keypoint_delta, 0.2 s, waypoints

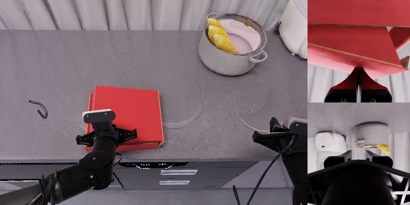R 338 511 246, 18 41 90, -98 0 19, 27. L -133 597 281, -10 64 76, -99 -1 -13, 0. Camera 711, 0 85 52, 100 0 0

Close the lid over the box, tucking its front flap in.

R500501500505499499496499501 L499503499503505497503504497
